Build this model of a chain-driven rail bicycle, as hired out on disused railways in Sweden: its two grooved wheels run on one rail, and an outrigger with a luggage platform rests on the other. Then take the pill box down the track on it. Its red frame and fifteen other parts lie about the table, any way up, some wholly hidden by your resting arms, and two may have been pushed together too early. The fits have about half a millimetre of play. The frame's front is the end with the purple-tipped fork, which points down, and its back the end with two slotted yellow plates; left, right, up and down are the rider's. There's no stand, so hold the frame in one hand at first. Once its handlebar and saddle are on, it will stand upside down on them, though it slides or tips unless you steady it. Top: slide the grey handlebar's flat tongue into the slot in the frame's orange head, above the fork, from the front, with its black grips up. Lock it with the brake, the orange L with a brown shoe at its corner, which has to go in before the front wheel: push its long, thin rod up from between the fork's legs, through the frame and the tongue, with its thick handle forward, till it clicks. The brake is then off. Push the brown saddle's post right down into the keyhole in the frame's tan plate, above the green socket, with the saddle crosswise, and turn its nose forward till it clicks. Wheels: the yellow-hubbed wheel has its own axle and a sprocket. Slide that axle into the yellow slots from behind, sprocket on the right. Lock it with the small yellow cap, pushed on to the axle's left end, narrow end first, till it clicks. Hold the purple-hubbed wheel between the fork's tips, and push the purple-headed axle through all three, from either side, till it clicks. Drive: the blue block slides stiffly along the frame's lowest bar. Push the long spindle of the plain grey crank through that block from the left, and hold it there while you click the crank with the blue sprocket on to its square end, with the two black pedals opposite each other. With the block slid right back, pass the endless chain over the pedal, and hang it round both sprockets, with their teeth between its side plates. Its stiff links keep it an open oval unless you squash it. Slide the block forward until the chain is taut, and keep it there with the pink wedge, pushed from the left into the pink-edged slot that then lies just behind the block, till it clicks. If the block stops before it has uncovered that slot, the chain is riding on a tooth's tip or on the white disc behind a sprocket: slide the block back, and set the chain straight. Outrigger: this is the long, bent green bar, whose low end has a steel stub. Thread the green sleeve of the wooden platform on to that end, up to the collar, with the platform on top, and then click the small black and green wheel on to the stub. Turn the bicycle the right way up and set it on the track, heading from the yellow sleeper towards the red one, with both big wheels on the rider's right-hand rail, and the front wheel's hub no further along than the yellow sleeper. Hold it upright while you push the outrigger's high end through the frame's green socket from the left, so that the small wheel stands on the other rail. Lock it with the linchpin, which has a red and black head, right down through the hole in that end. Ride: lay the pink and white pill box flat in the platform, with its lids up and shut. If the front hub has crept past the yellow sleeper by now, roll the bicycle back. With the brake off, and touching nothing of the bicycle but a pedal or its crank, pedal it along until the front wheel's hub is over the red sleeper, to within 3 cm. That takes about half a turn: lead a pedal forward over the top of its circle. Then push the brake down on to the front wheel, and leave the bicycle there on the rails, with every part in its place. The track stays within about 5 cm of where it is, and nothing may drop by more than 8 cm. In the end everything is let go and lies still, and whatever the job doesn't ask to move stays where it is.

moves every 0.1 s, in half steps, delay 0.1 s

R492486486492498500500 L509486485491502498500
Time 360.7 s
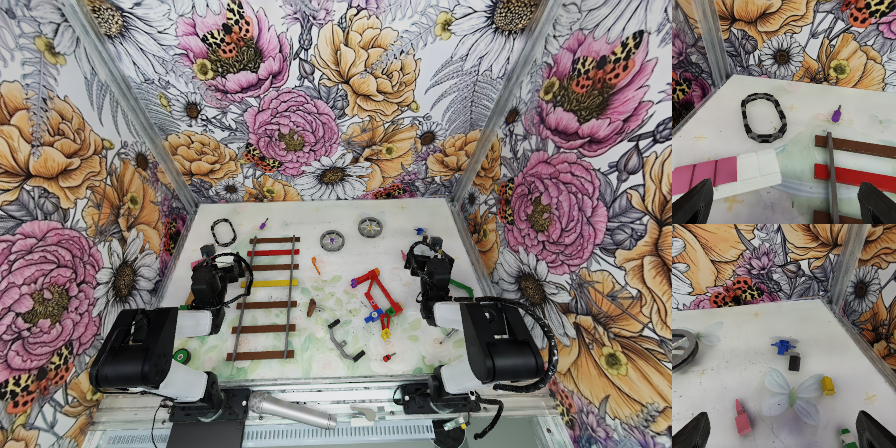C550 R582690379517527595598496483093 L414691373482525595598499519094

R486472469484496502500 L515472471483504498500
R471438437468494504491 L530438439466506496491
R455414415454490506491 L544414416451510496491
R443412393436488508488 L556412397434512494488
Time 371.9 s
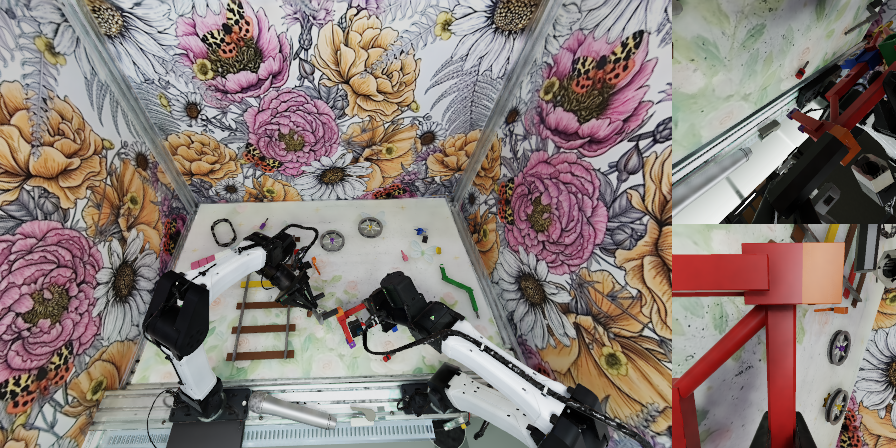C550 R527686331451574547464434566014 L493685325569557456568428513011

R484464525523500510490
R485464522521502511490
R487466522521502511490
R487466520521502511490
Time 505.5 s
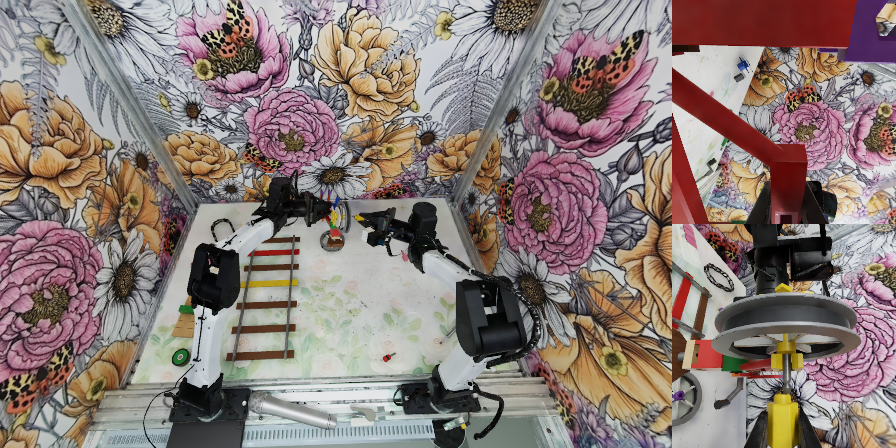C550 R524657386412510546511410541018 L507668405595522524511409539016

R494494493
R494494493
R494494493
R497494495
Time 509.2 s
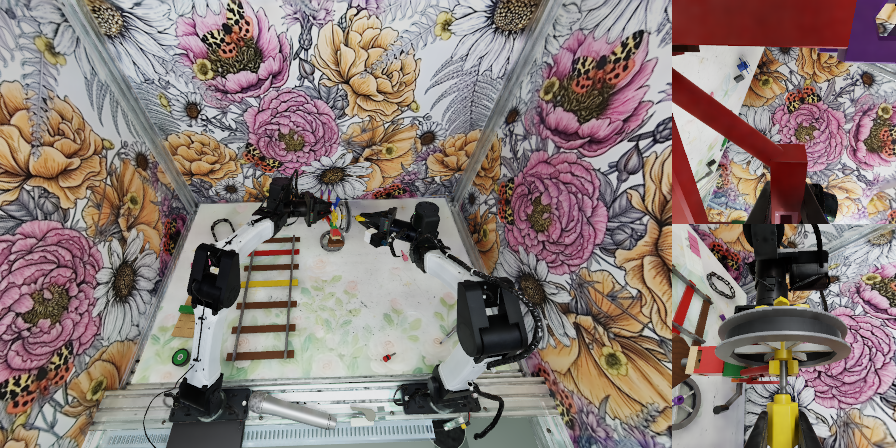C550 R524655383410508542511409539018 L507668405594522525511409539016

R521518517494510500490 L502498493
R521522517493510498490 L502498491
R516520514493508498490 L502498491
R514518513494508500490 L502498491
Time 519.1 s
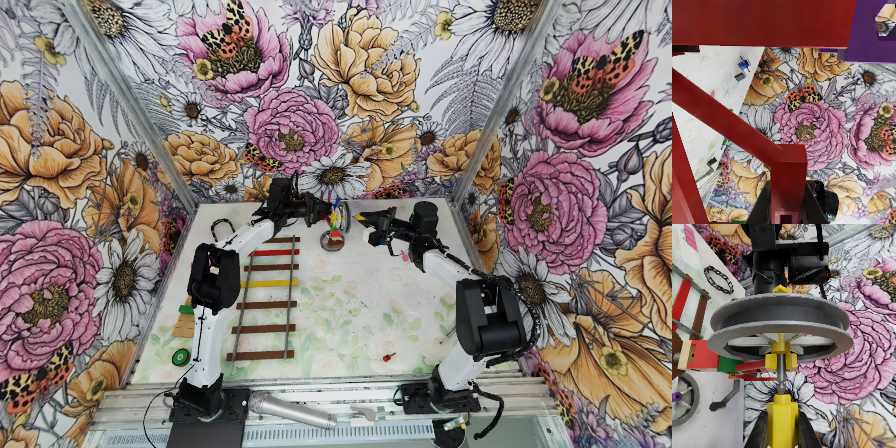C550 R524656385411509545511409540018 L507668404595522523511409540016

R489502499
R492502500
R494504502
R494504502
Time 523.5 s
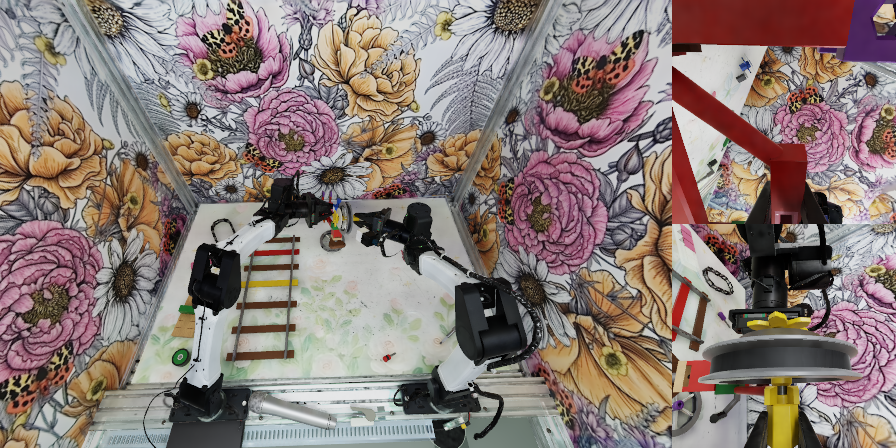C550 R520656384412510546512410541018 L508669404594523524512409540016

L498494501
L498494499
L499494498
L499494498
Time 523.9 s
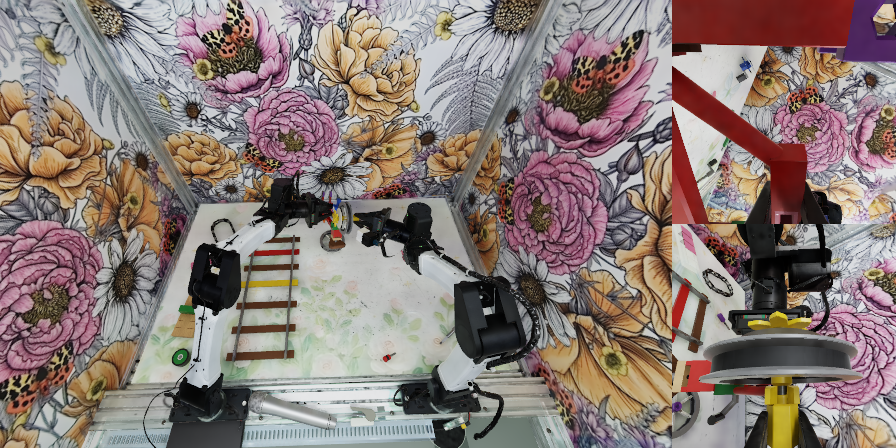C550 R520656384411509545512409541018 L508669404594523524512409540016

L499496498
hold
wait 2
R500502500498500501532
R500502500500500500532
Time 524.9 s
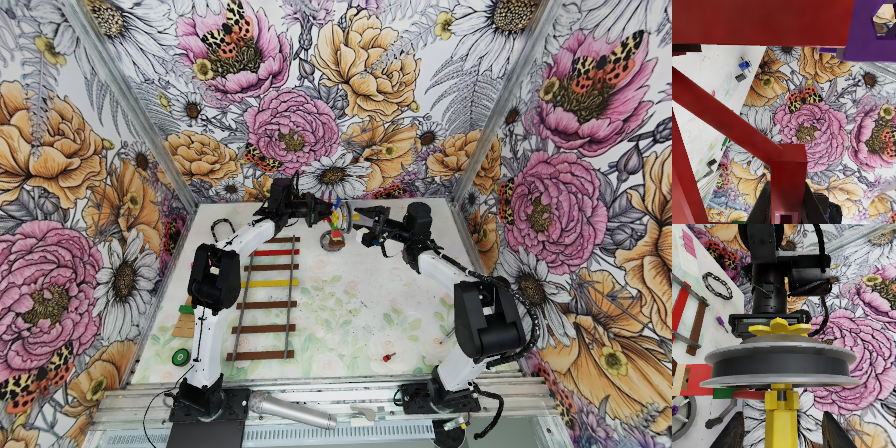C550 R520655384410508544511409539049 L508668404594523524511409540016

R514504498
R523504494
R545502484
R561500472496502499500
R578502459487512499500
R580500448480518501500
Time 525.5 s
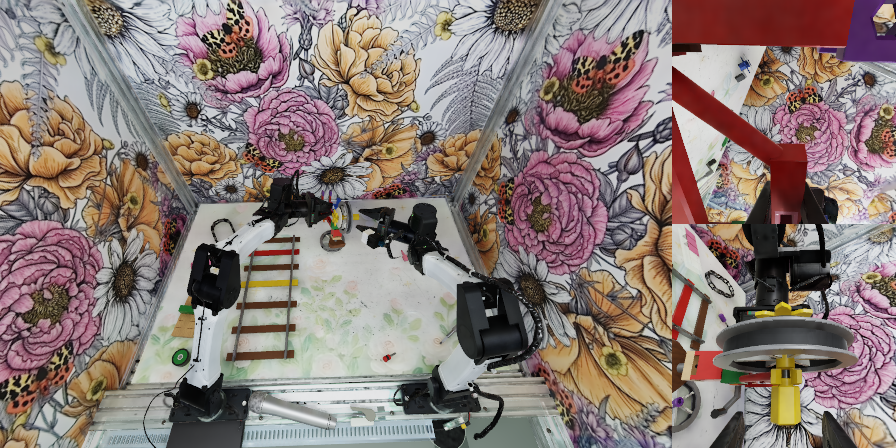C550 R525656383411508545512409540049 L508668404594523524511409540016

R578510441460532504500 L498492484508506498490
R578526443442546507500 L496482468513508495490
R581540446426558511500 L499470434527516491490
R588552450416568511500 L504458410540524486490
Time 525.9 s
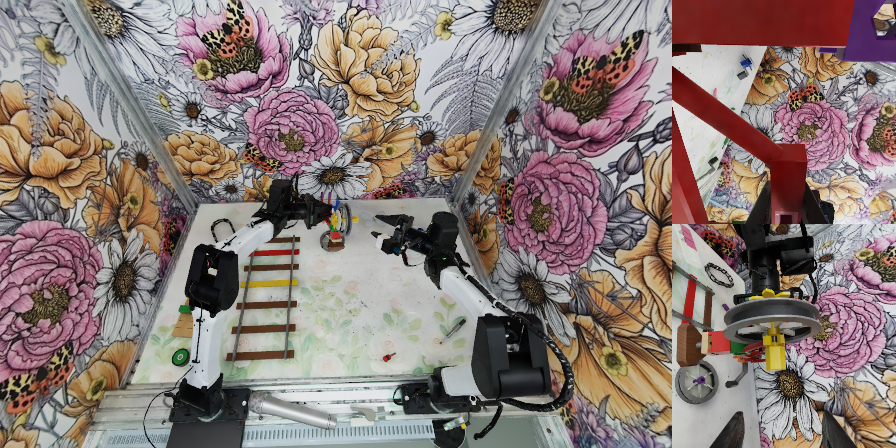C550 R535652374417512555519414548049 L507668401595522524512409540016

R593564453410574513500 L532476399545532482490
R597576450406576512500 L558502396546540480490
R599584445404578513500 L586540395539544482490
R601582443404578513500 L596572390531546484490
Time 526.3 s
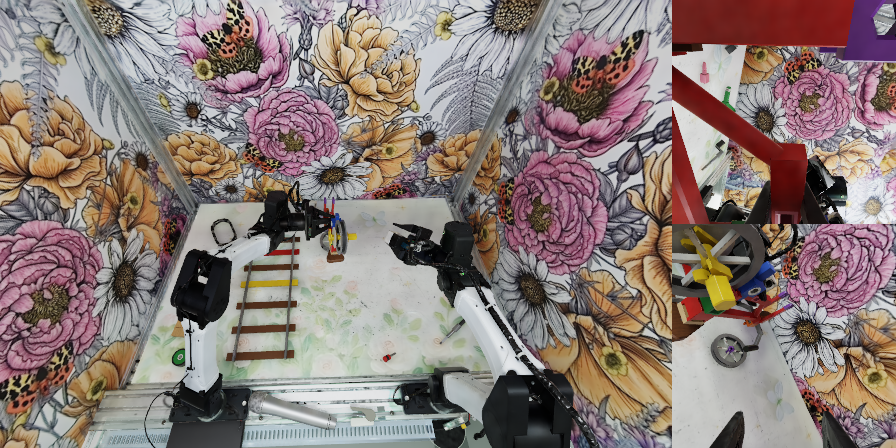C550 R546654367436530571540435564049 L510666386598512514509403523016

R600570441408578512500 L589590390525546485490
R601556435414578510500 L580610393522544488490
R599556429414578510500 L563626401514538492490
R597556421414578510500 L551624408511532493490
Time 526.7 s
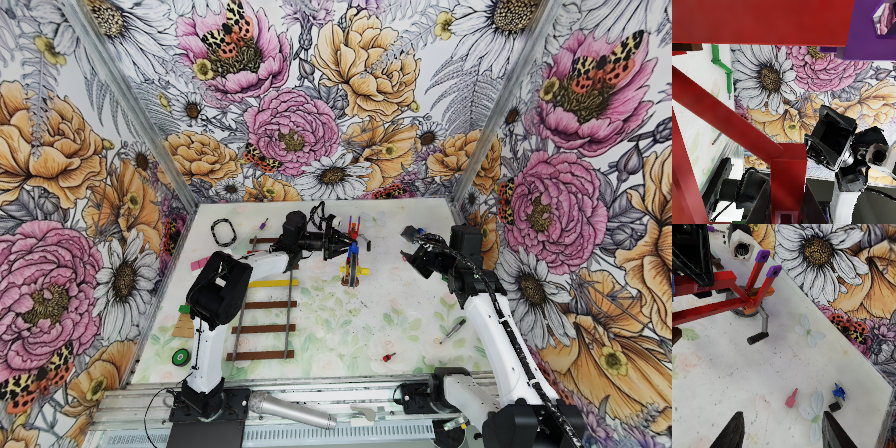C550 R559661361458556572566464566049 L524673367599504490505400508016

R594556418416576510500 L531610438509522494490
R590558417416574510500 L518602464507512496490
R575556423426562509500 L507592488
R558548429440552507500 L500588500
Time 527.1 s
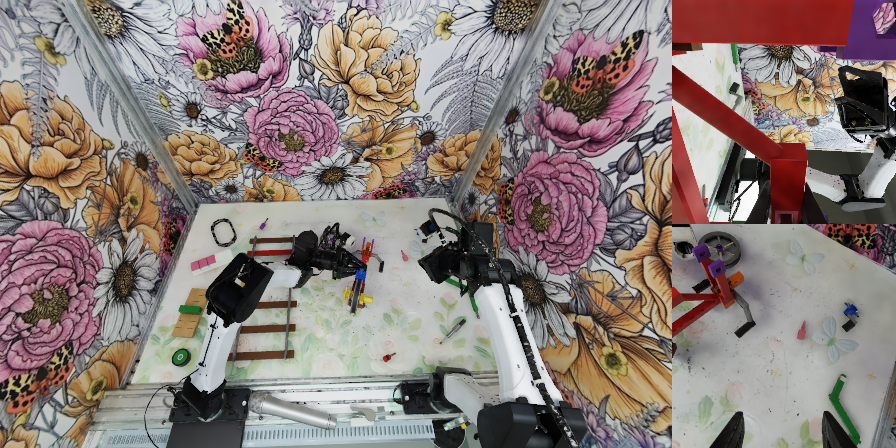C550 R571665353477577559587488548049 L530684355597501476501400501016

R537534443458534505500 L501582504
R522522457473522501500 L501580504493498504490
R515514469484514500500 L501576504493498504490
R512510474487510499500 L501572504491496504490
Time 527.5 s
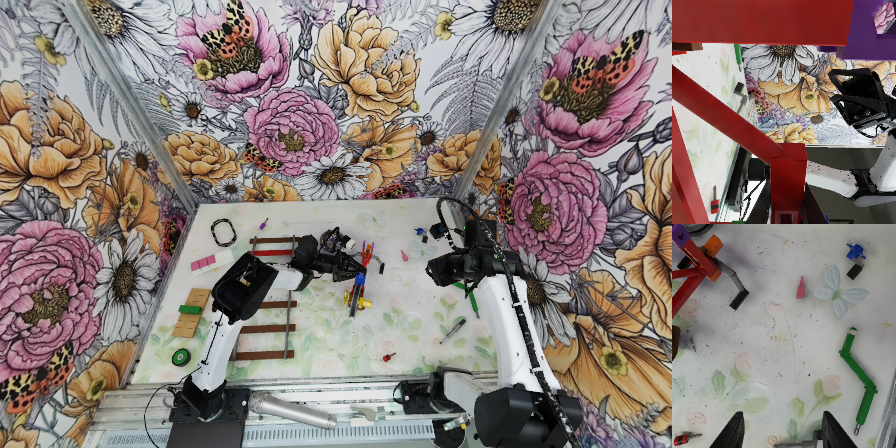C550 R576668348483586548593498537049 L530687355597500475500400499016

R511508479489508499500 L500566506491496506490
R511508480491508498500 L500560506491496506490
R509506485494506500500 L500560506489496507490
R506504490496504499500 L500560506489496507490
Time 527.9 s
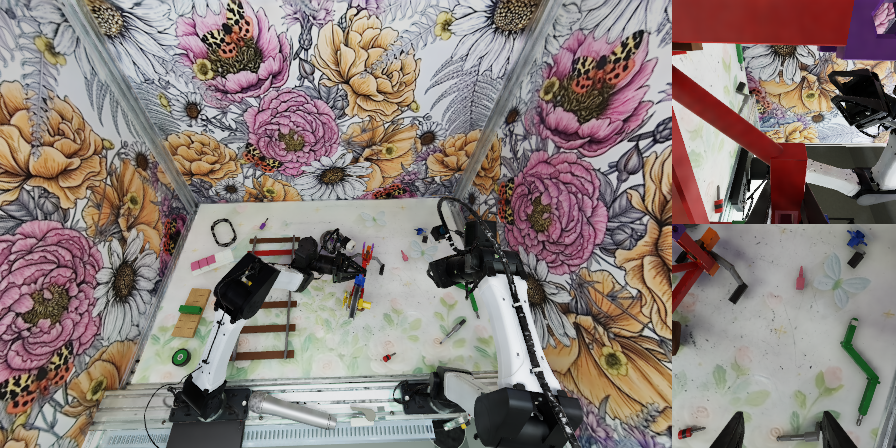C550 R577669346484588545594499534049 L530688355597500475499400498016

R502502493 L502560506489496507490
R501500496 L502556506491496506490
L499540504493496504490
L501518504
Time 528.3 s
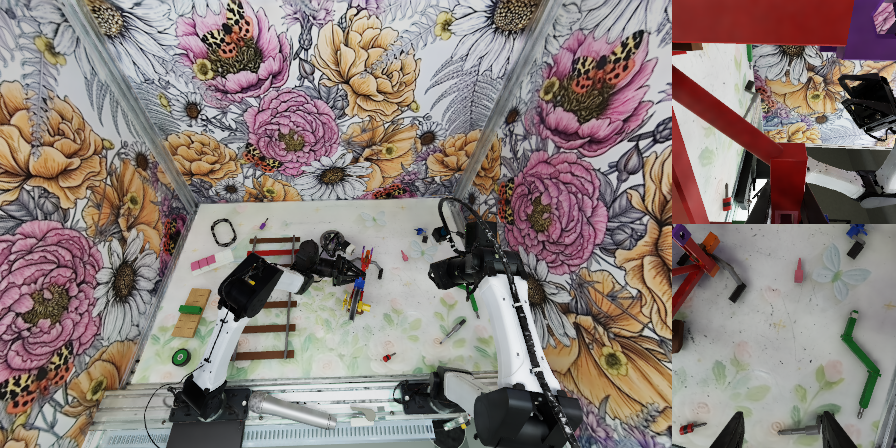C550 R577670345485589544594500533049 L530695354597501475501400502016

L501504504
L501504502
L500504500
hold
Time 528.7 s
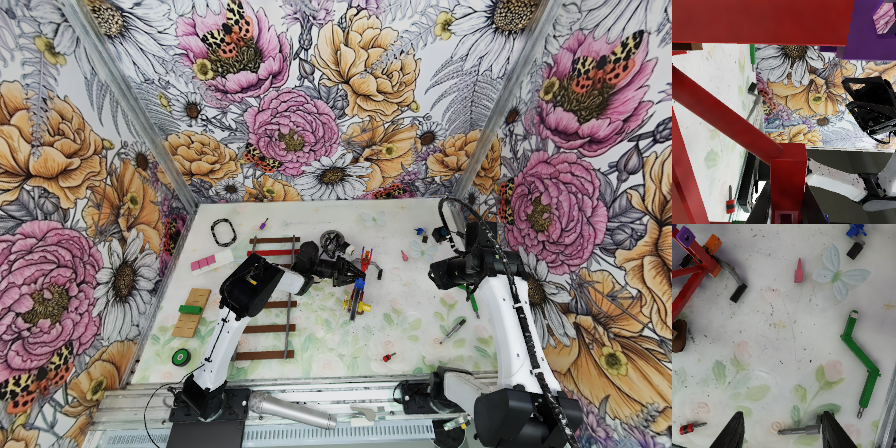C550 R577670345485589544594499533049 L530695355597501476501400502016

hold
hold
hold
hold
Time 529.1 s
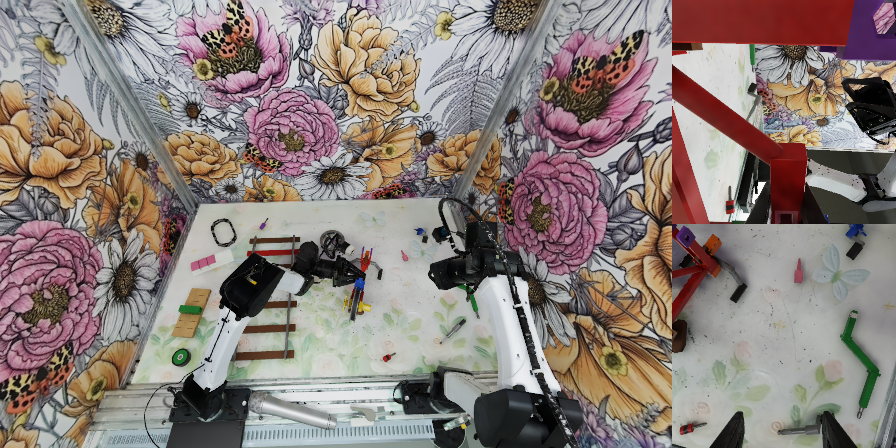C550 R577669345485589544594499533049 L530695355597501477501400502016

hold
L500506500
L500508500
L500510500
L500512500
L500512500
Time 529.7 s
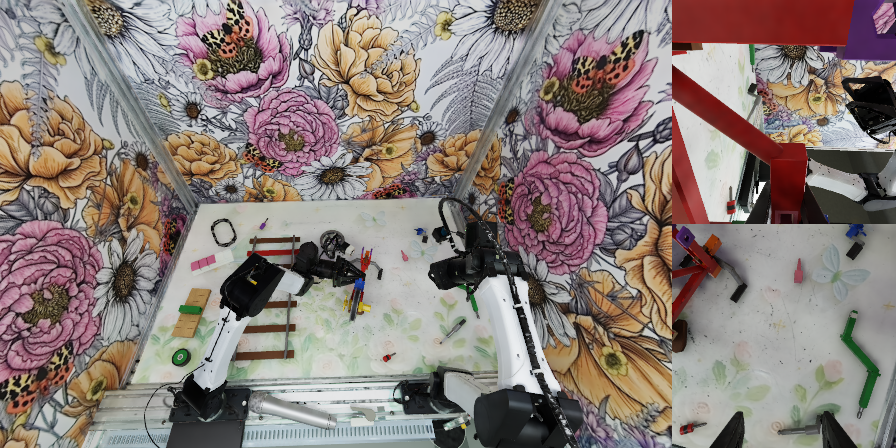C550 R577669345485589544594499533049 L530696355597500477501400501016

L500510500
L500510500
L500510500
L500510500
L500510500
L500510500
L500510500
L500510500
L500510500
L501508502
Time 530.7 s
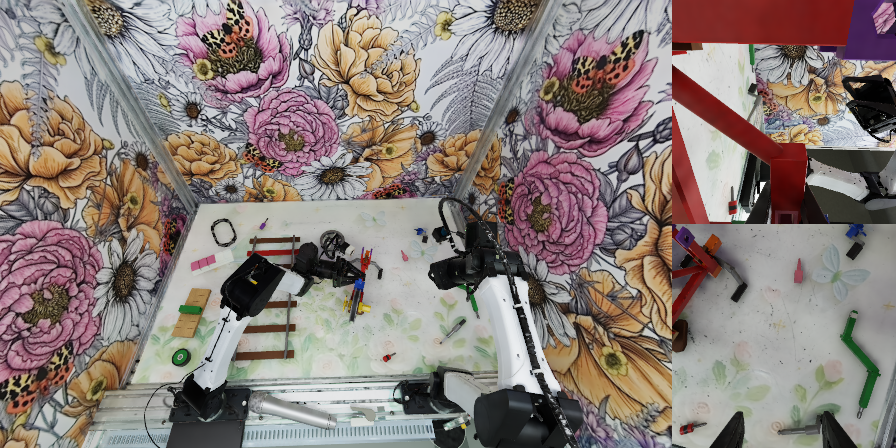C550 R578669345485589544594499533049 L530696355597500476500400500016

L501508502
L501508502
L501508502
L501508502
L500508500
L500508500
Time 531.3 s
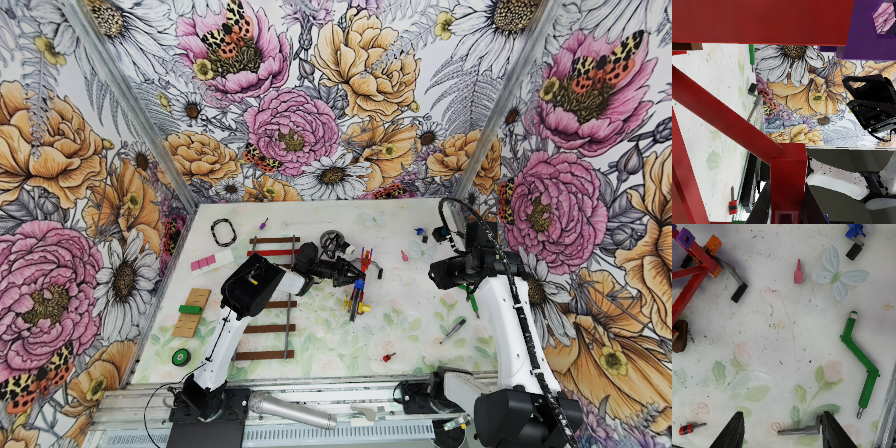C550 R578669345485589544594499533049 L530696355597500476500400500016

L500508500
L500508500
L500506500
R501506512500510506500 L500506500
R502512524499518511500 L500506500
R507526550498538523500 L500506500
R508542570494554533500 L500506500
R510552586494568541493 L500506500
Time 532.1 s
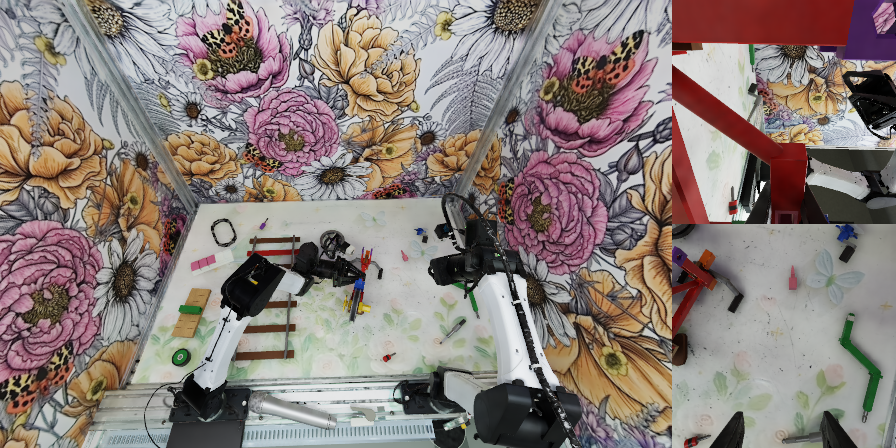C550 R578671349486588546597504523049 L530696355597500476500400500016

R510550595495574545493 L500506500
R512544600500578548493 L500506500
R512542602500580548500 L500506500
R512542602500582548495 L500506500
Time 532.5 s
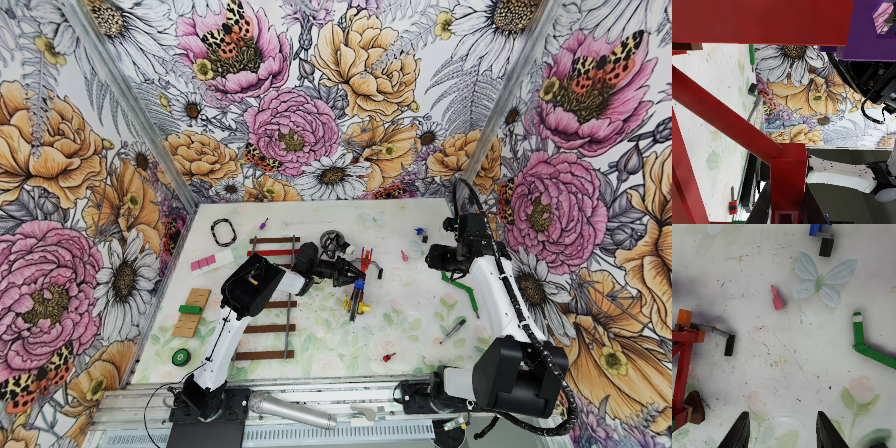C550 R580679362485587548597523489041 L530696355597500476500400500016

R512542602500582548500 L500506500
R513538604502584547495 L500506500
R514532608504584547500 L500506500
R517524613505584544495 L500508500
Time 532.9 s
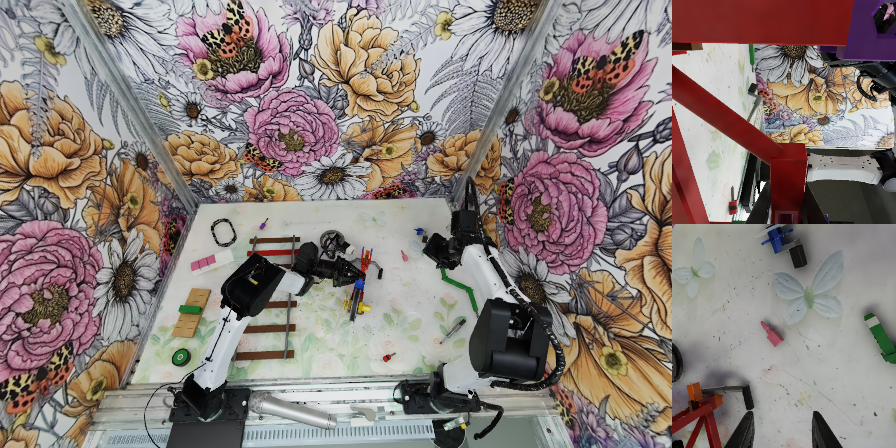C550 R582689375485585550577541452036 L530696355597500476500400500016

R518520617507584542500 L500506500
R516522616505584542500 L500506500
R515526612503584543500 L500506500
R514530610502584541500 L500506500
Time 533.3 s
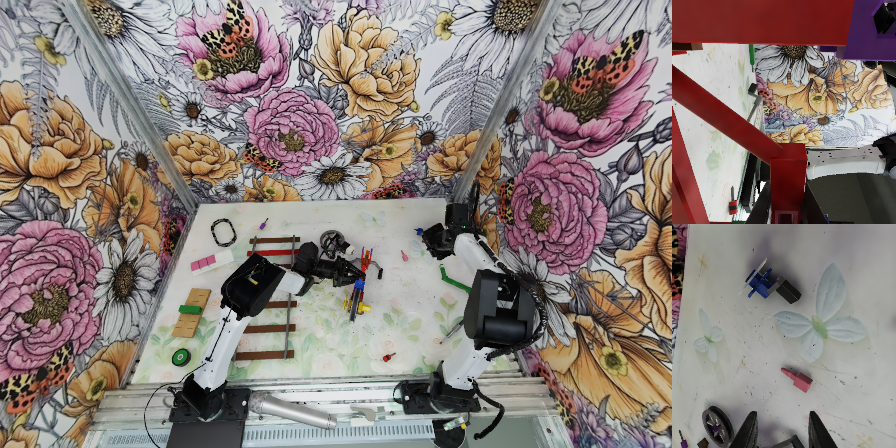C550 R585695390488583554542554427032 L530696355597500476500400500016

R516532608502584541500 L500506500
R514530600502580539500 L500506500
R514530593501574537500 L500506500
R512522571501560527500 L500506500
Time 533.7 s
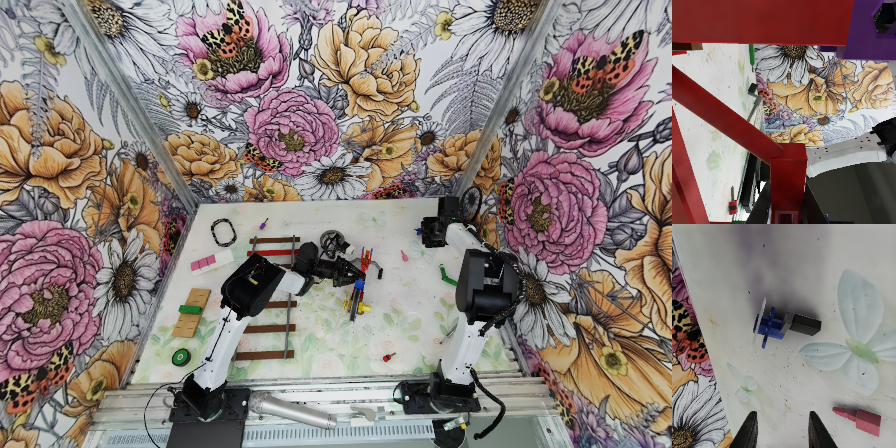C550 R587701405492582557500557418032 L530696355597500476500400500016

R508516554501546518500 L500506500
R504508532501530510500 L500506500
R501504520501518504500 L500506500
R500504515500510500500 L500506500
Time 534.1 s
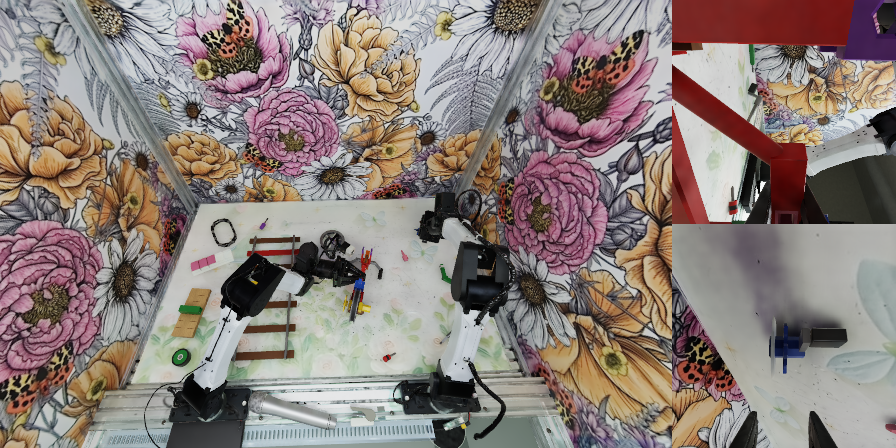C550 R588703412495581558476556420032 L530696355597500476500400500016

R501506512499508496500 L500506500
R501506512501506496500 L500506500
R501508510498504494500 L500506500
R498510507 L500506500
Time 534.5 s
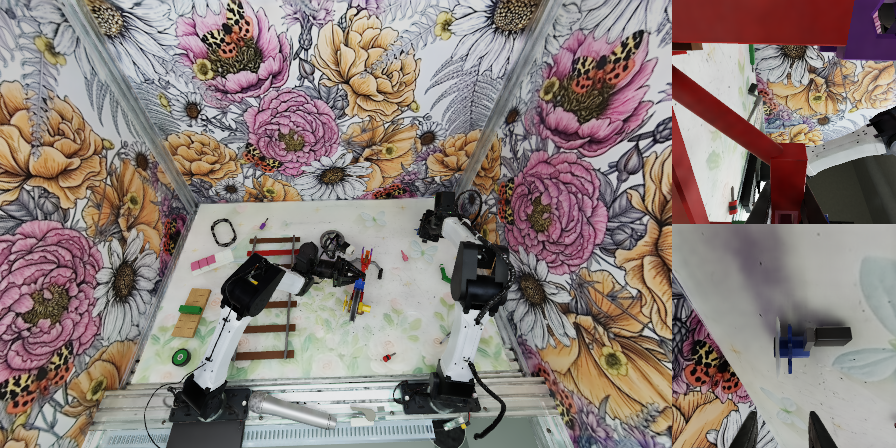C550 R588703413496581559473556421032 L530696355597500476500400500016

R499506504 L500506500
L500506500
L500506500
L500506500
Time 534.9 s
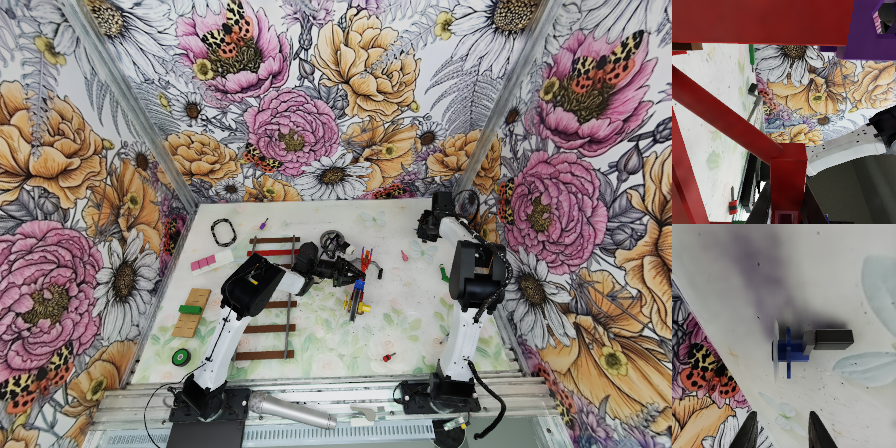C550 R588704413498581558473556421032 L530696355597500476500400500016

L500506500
L500506500
R502506506 L500506500
R503514512 L500506500
R505526517500498500500 L500506500
R505534519 L500506500
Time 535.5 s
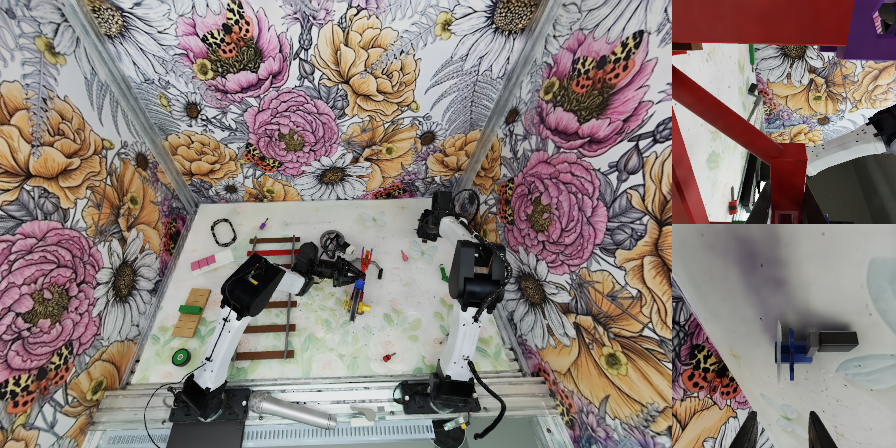C550 R588704414498581558473556421032 L530696355597500476500400500016

R507532519 L500506500
R505524519 L500506500
R505516519 L500506500
R505512517 L500506500
